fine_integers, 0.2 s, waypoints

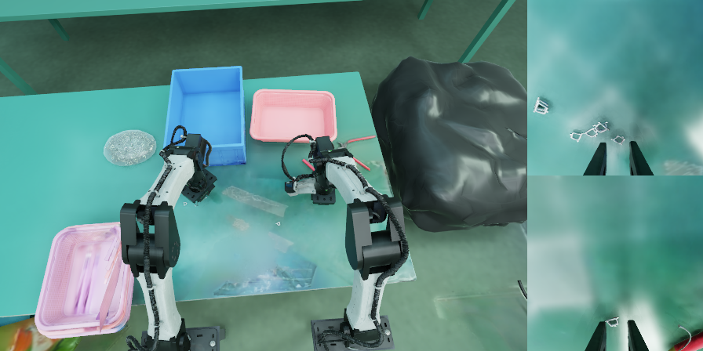R 390 -195 18, 0 0 -100, 100 -10 0, 18. L 421 176 20, -2 0 -100, 74 -67 -1, 20. Camera 47 -16 899, 44 -1 -90, -6 -100 -2
39020,-19537,1771,23247,21085,-25,1783,42127,17628,1967,-28636,-12750,284,1954

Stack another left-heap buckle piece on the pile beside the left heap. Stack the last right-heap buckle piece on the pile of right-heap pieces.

38618,-19635,1357,23308,21107,-169,1792,42176,17540,1339,-28685,-12765,227,1848
